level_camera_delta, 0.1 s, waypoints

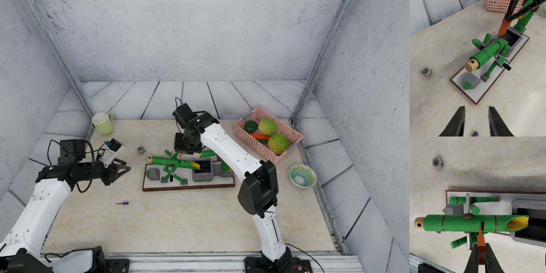R -90 679 506, -35 90 26, 94 34 7, 7. L -293 661 421, 58 62 52, 69 -5 -72, 29. Camera 881, 0 76 65, 100 0 0

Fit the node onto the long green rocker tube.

R500512498498501499493 L460520495490473509501
